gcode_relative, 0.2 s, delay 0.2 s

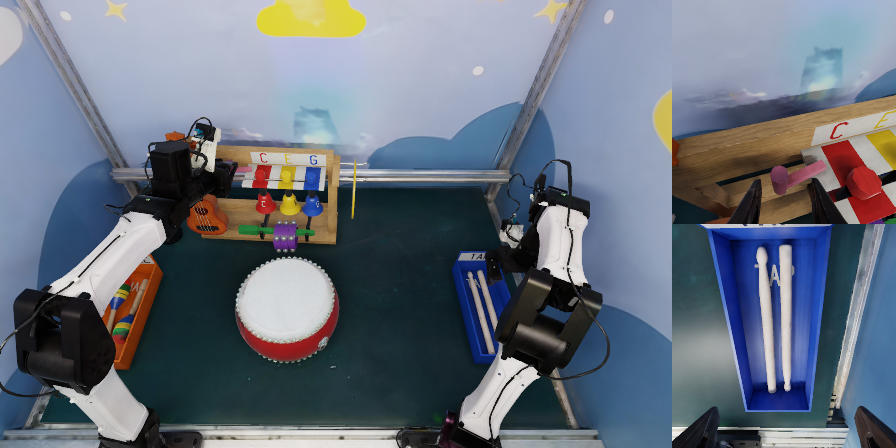R 317 -466 155, -1 0 -100, 0 -100 0, 95. L 525 183 310, 89 -29 -34, -31 -95 0, 35. Camera -130 -60 893, 64 -1 -77, 0 -100 1

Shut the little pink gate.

T1 G91 G1 X0.0 Y0.0 Z0.0 A0.0 B0.0 C0.0 S95.3
T2 G91 G1 X11.0 Y-4.0 Z-4.6 A0.0 B0.0 C0.0 S34.2
